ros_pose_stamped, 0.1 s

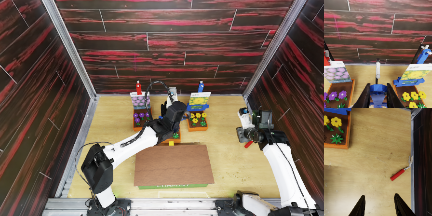R 296 -340 221, 58 -10 -81, 12 -97 20, 45. L 413 6 321, 97 -4 -22, -3 -100 4, 26. Camera -116 53 914, 63 0 -78, 0 -100 0
right_pose: {position: {x: 0.2956, y: -0.3398, z: 0.2208}, orientation: {x: 0.947, y: 0.087, z: 0.300, w: 0.079}}
right_gripper: {position: 0.0445}
left_pose: {position: {x: 0.4132, y: 0.0060, z: 0.3207}, orientation: {x: 0.782, y: 0.002, z: 0.623, w: 0.026}}
left_gripper: {position: 0.0257}

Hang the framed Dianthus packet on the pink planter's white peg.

right_pose: {position: {x: 0.3092, y: -0.3746, z: 0.1955}, orientation: {x: 0.957, y: -0.038, z: 0.275, w: 0.081}}
right_gripper: {position: 0.0450}
left_pose: {position: {x: 0.4191, y: 0.0048, z: 0.2959}, orientation: {x: 0.790, y: -0.008, z: 0.613, w: 0.011}}
left_gripper: {position: 0.0149}
